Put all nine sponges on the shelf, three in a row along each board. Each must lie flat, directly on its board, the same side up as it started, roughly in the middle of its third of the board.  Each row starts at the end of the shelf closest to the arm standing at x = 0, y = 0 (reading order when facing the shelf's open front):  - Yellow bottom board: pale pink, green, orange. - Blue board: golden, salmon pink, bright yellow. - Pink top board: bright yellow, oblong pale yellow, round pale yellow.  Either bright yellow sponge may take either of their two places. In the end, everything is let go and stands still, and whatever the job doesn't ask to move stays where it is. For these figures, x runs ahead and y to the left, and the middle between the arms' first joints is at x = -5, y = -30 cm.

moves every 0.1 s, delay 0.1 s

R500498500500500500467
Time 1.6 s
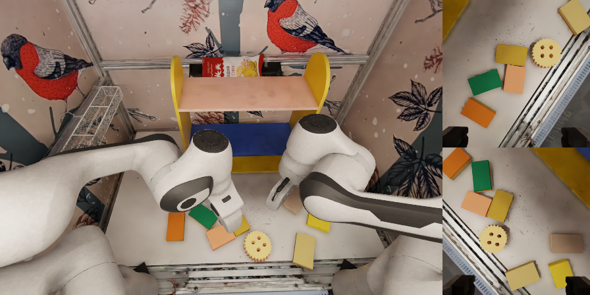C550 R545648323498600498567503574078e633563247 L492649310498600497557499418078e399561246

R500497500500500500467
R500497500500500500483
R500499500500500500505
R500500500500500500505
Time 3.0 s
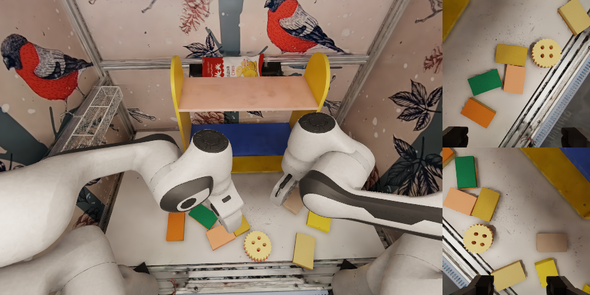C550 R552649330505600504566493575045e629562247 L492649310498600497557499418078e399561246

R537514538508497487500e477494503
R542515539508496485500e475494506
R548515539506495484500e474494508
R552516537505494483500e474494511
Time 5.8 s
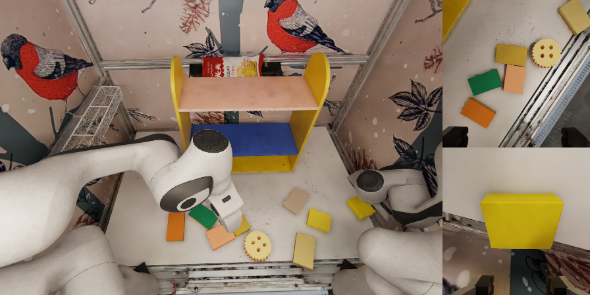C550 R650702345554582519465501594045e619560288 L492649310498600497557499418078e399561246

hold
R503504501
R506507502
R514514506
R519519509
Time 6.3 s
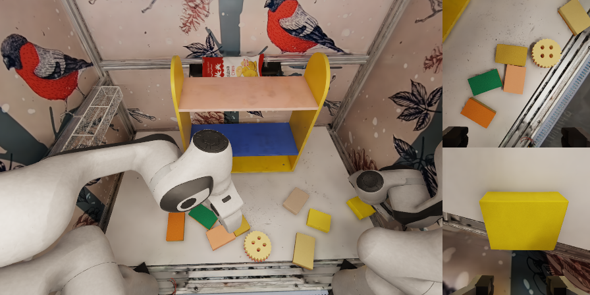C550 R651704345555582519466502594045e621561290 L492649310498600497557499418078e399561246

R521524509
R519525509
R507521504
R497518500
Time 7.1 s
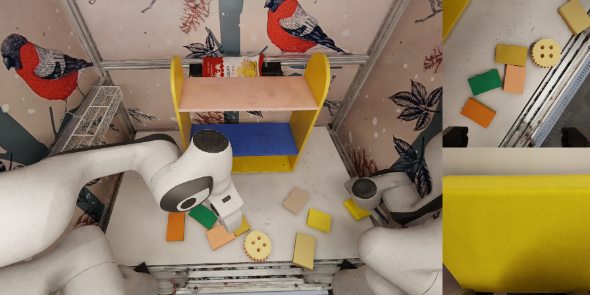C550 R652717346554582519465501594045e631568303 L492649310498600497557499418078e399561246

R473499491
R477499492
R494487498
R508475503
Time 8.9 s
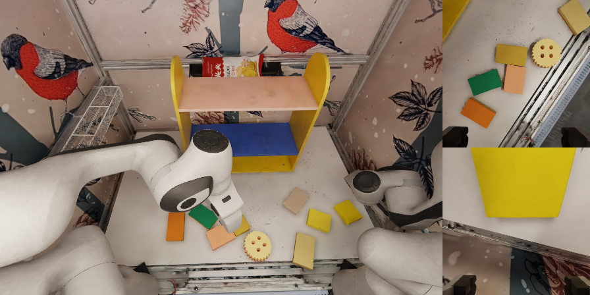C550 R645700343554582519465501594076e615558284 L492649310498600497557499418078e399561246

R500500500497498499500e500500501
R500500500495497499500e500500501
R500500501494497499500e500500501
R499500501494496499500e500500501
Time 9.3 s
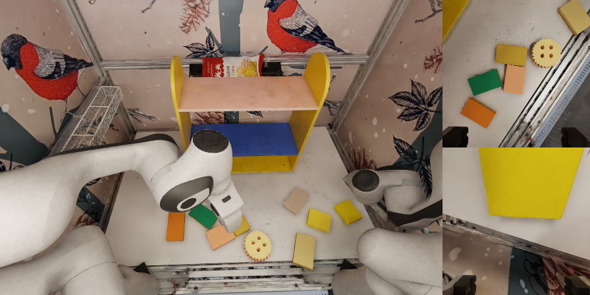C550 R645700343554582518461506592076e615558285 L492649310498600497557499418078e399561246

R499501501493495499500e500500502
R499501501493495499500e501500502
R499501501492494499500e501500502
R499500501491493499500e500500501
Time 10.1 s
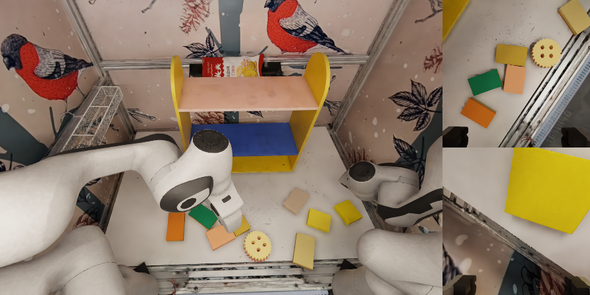C550 R645700344554584508445528579076e615559285 L492649310498600497557499418078e399561246

R497500500488492501500e500500501
R498500500488491502500e500500501
R497501500488491502500e500500502
R497502499487491503500e501501502
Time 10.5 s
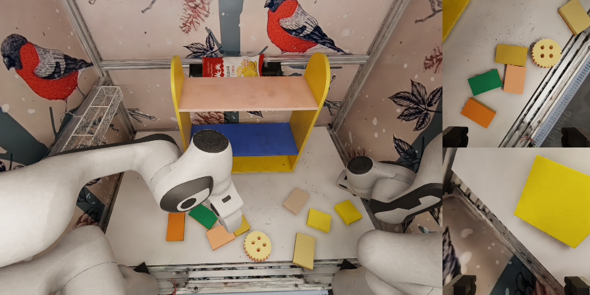C550 R643700344552586501435539565076e615559286 L492649310498600497557499418078e399561246

R497502499487490504500e500501503
R496501499488490505500e500500502
R496501499488490505500e500500501
R495501499488489505500e499500502
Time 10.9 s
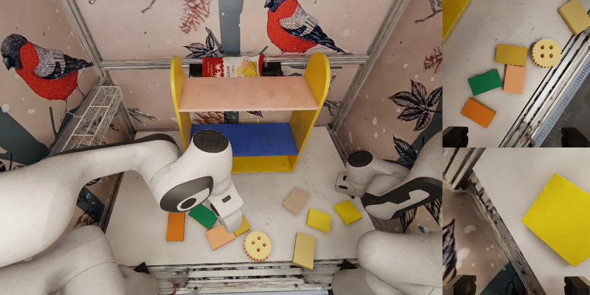C550 R642701344548588493424545547076e615559287 L492649310498600497557499418078e399561246

R494501499488489506500e499500502
R494501499488489507500e499500502
R494501499489489507500e499500502
R493501499489489507500e499501503
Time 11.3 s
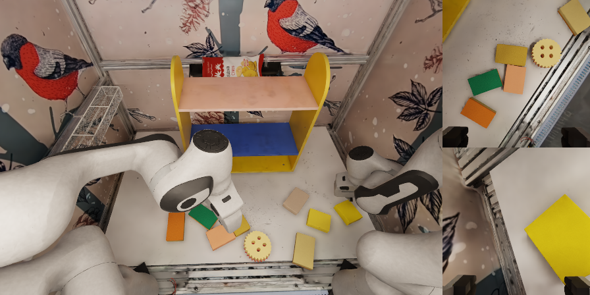C550 R640702343542590486414544525076e615559287 L492649310498600497557499418078e399561246

R492502498490489508500e499501502
R492501498490490508500e499501502
R493501498491490508500e499500502
R492501499492490509500e499500502
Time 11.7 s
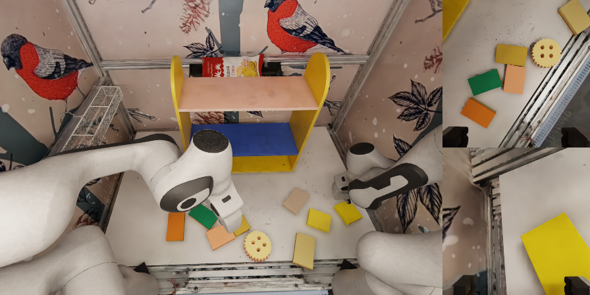C550 R637702342535591479407537505076e614559288 L492649310498600497557499418078e399561246

R492502499493490509500e499501502
R492502499493490509500e499501503
R493501499493490509500e499501502
R493500499494491509500e498500502
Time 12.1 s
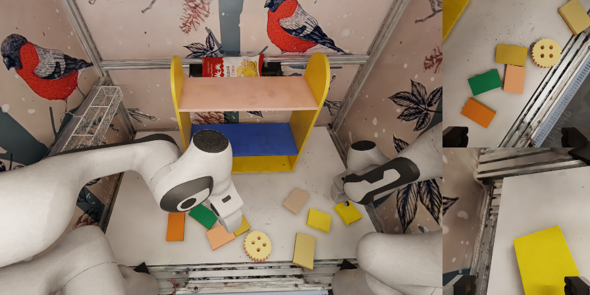C550 R634703342527593474404525487076e614559289 L492649310498600497557499418078e399561246

R493501498495492508500e498500501
R493501499496492508500e498500502
R494501499496493507500e498500502
R494501499497494507500e499500502
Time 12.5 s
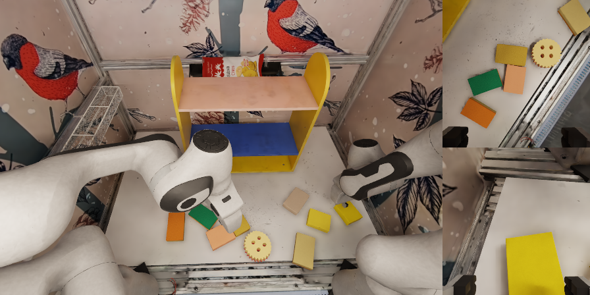C550 R631703342520593471404513473076e614559289 L492649310498600497557499418078e399561246

R494501499497494506500e499500502
R495501500498495506500e499500501
R496501500498496505500e499500501
R497501500499496504500e499500501
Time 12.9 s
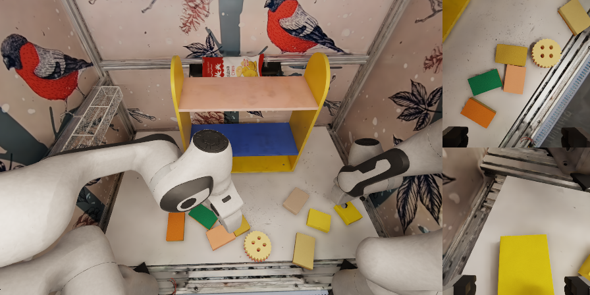C550 R629703341515594469406504465076e614560289 L492649310498600497557499418078e399561246

R497500499499497502500e499500501
Re499500500
Re499500500
hold
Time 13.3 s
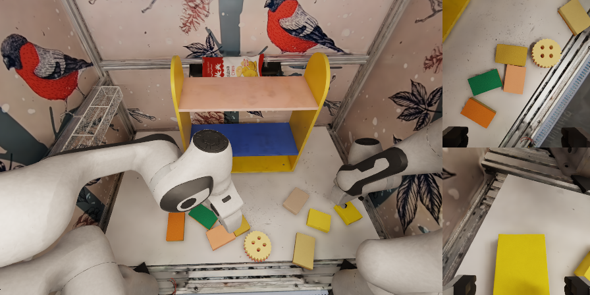C550 R629704341514594469407502462076e613560290 L492649310498600497557499418078e399561246

hold
hold
hold
R500505499
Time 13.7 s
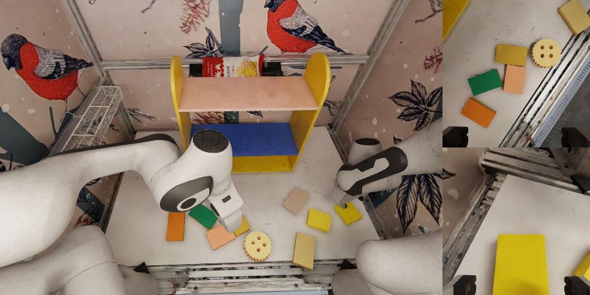C550 R629704341514594469407501462076e613560290 L492649310498600497557499418078e399561246

R500511497
R501521496
R502525495500501500500
R503525496
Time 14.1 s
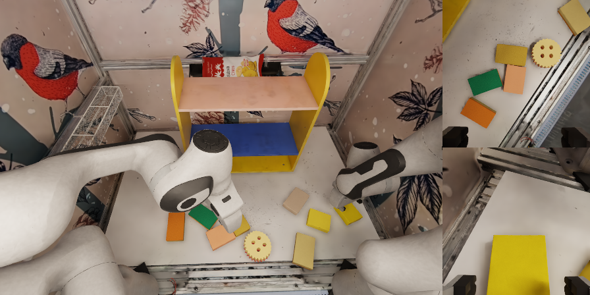C550 R628709340514594468407501462076e615561294 L492649310498600497557499418078e399561246

R503522497
R503519498
R502517497
R502510499500500500495
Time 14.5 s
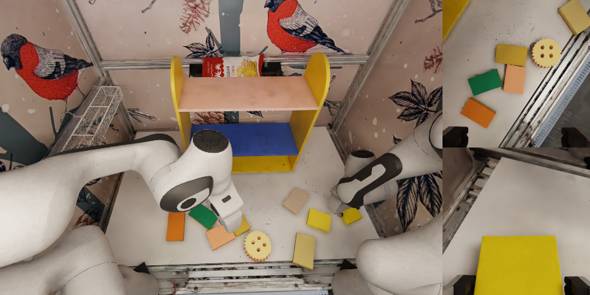C550 R629717338513594468407500463076e618565303 L492649310498600497557499418078e399561246

R501505501500500500495
R501502502501500500495
R501502500500500500495
R501503499500500500495
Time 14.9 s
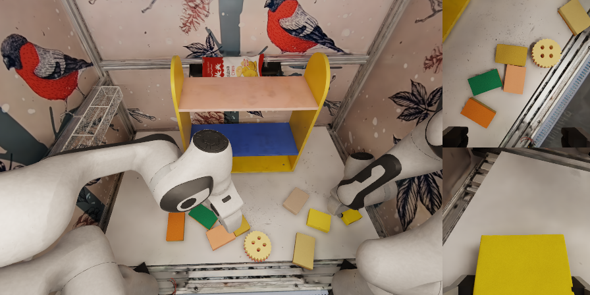C550 R630719338513594468407500463066e619567306 L492649310498600497557499418078e399561246

R500502500500500500495
R500497501500500500495
R500492500500500500495
R500481500500500500495
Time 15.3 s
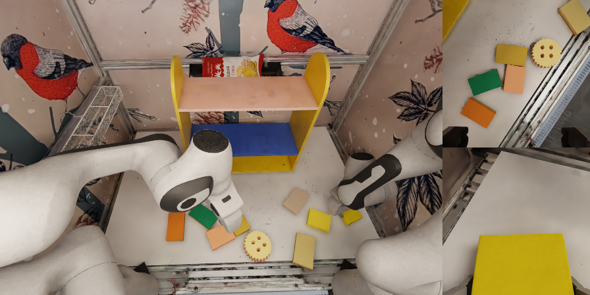C550 R630719338513594468407500463057e619566304 L492649310498600497557499418078e399561246

R500474499500500500495
R500466499500500500495
R500463499500500500508
R499477499
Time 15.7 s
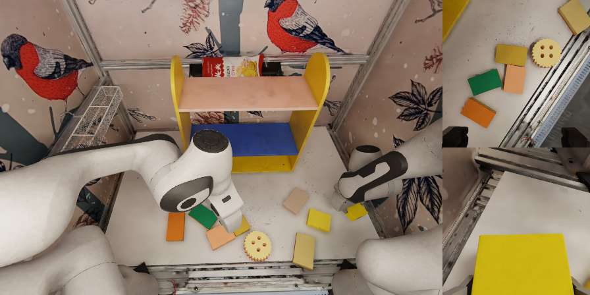C550 R630707338513594469407501463057e615561293 L492649310498600497557499418078e399561246

R500494499
R499506499
R500504501
R501499502
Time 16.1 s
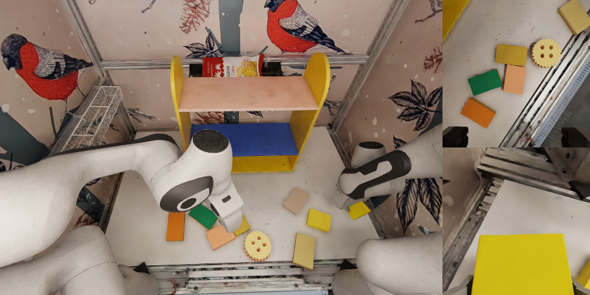C550 R629704337513594468407500463057e613559287 L492649310498600497557499418078e399561246

R501500501
hold
hold
hold
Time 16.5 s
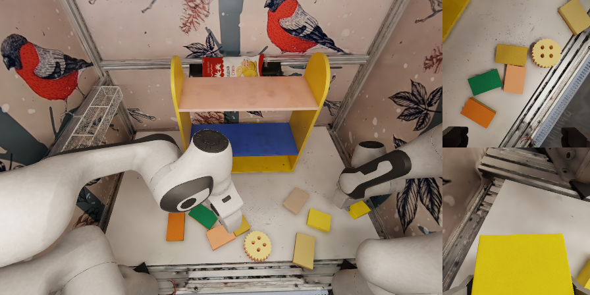C550 R630703338513594468407501463057e613559287 L492649310498600497557499418078e399561246

hold
R494496501500502500500
R487491502500504500500
R471480504500508500500
R460472506500512500500
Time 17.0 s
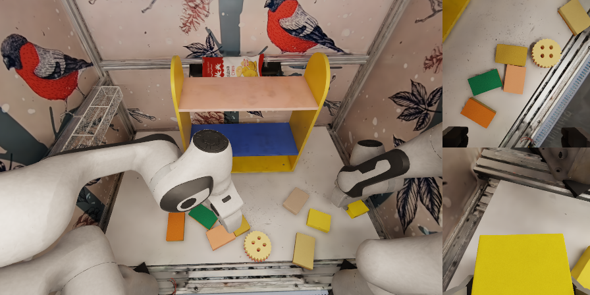C550 R626701338512594468405501468057e612558285 L492649310498600497557499418078e399561246

R453467507500514501500
R453467507499514501500
R454469506499514501500
R453469506500514501500
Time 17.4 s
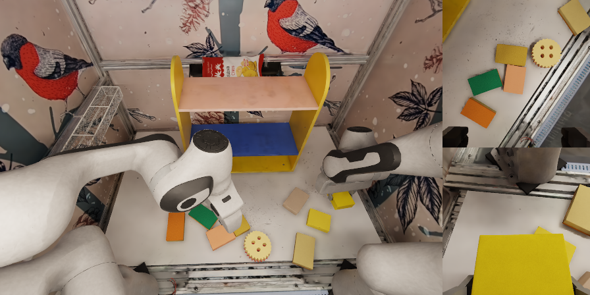C550 R608688341505594466401501488057e606557273 L492649310498600497557499418078e399561246

R453468506500515501500
R453468506500515500500
R453468507500514500500
R453469507500514501500
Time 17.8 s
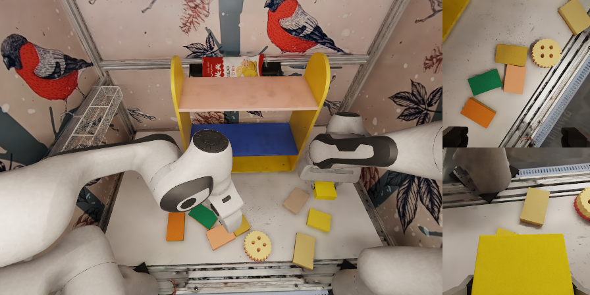C550 R588675343498594466401502510057e603557264 L492649310498600497557499418078e399561246

R454468506499514501500
R454468506499514501500
R453469506500514501500
R453469506500514501500
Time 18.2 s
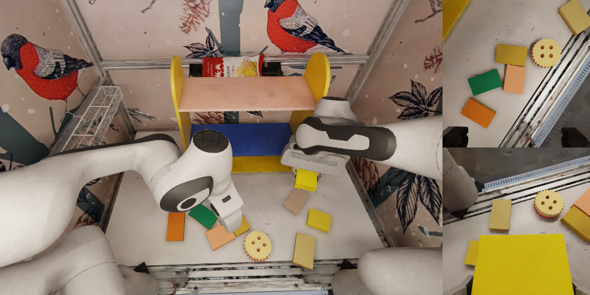C550 R569662346491594467405501531057e602557260 L492649310498600497557499418078e399561246

R454469506500514500500
R454468507500514501500
R453468507500514501500
R453469507499514501500
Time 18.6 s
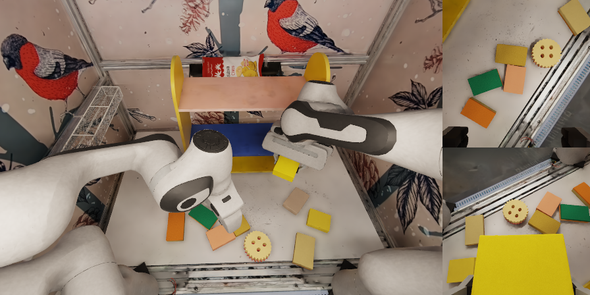C550 R550649349484594471414501551057e601557260 L492649310498600497557499418078e399561246

R453469507499514500500
R453469507499514501500
R453469507499514501500
R454469507500514501500
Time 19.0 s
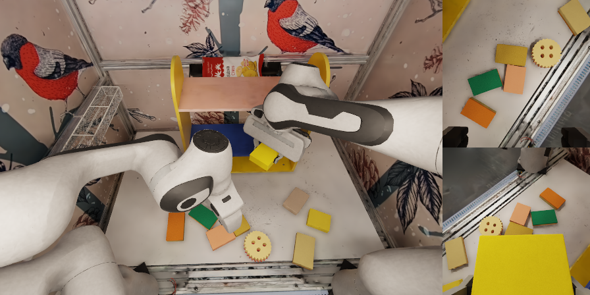C550 R530636352477594475427501569057e599557263 L492649310498600497557499418078e399561246

R454469507500514500500
R453469507500514500500
R453469509500514500500
R454469511500515500500
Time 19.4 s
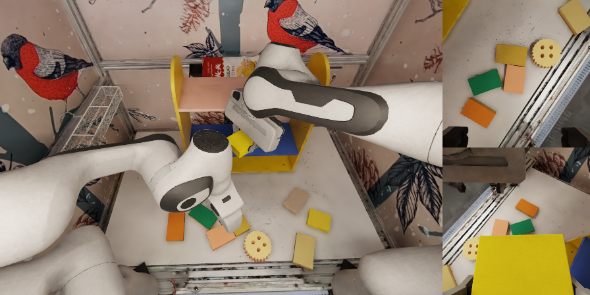C550 R511623354472594481444501583057e597557269 L492649310498600497557499418078e399561246

R456471514499516500500
R457473516500517500500
R464479519500516500500
R471484519500514500500
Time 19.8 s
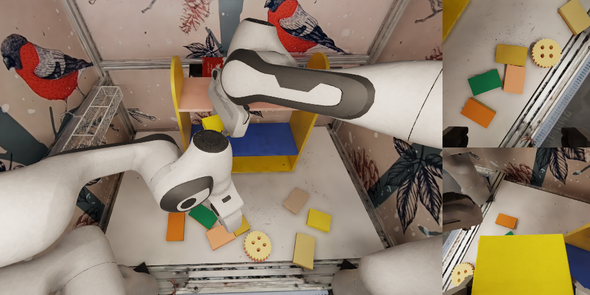C550 R493611360468594488467501594057e594559280 L492649310498600497557499418078e399561246

R479488516500510500500
R481490521500512500500
R481492525500515500500
R485495520500510500500
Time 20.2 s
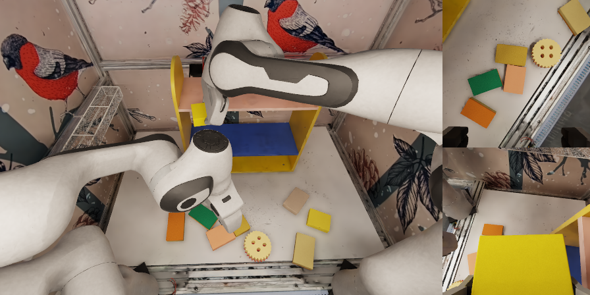C550 R485606369466594494486501599057e592562291 L492649310498600497557499418078e399561246

R490498522500510500500
R492498528500514499500
R492499524500511500500
R494504525500510500500
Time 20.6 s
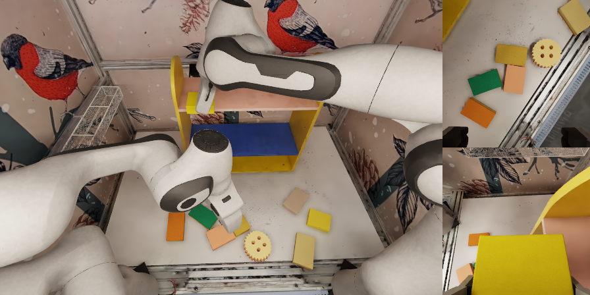C550 R480606379466594501504501600057e589566300 L492649310498600497557499418078e399561246

R498502529501513500500
R497502528500511500500
R496506528499510500500
R498505531500512499500
